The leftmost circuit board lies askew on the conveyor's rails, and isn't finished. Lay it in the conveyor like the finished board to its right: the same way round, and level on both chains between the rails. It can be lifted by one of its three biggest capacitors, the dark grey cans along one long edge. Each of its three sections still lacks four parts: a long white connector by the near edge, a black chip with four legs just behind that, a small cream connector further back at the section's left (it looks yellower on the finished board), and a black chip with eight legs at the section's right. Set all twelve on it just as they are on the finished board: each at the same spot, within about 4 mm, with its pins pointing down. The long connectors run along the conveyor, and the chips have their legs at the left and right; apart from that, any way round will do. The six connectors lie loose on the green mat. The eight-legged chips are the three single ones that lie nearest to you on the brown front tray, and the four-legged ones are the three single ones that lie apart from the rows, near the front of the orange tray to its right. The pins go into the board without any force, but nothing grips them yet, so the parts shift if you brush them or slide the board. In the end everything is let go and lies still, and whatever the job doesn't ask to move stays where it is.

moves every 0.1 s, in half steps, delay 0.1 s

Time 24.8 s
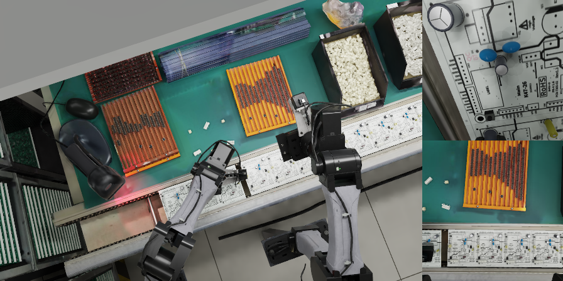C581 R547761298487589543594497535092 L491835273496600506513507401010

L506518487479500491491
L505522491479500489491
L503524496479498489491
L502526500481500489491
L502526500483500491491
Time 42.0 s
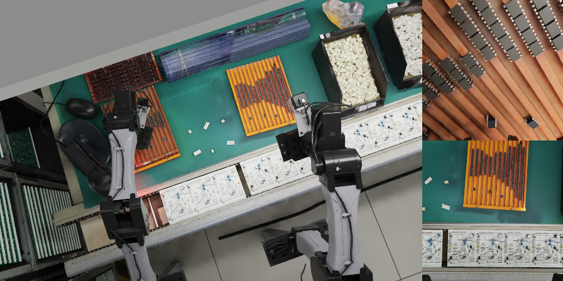C581 R547761298487589543594497535092 L438824303500600500598500478027

L502522498
L503526496
L503530494
L503534492
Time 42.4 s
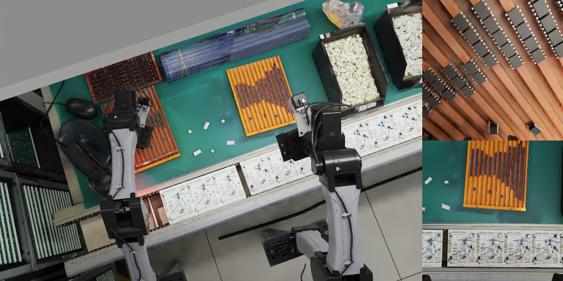C581 R547761298487589543594497535092 L437825304500600502597500478027

L504540488494502499500
L504536486492502499500
L504530486492500501500
L504524486494500499500
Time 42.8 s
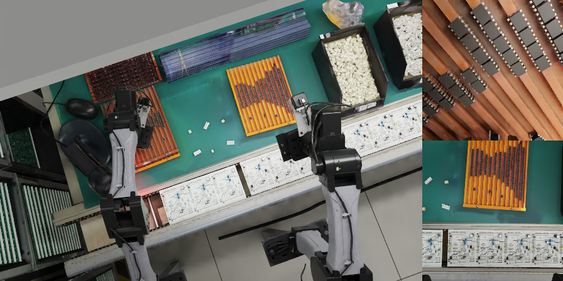C581 R547761298487589543594497535092 L437827305500600502597500477027

L504520488
L504520488
L504518486494500499500
L504516488
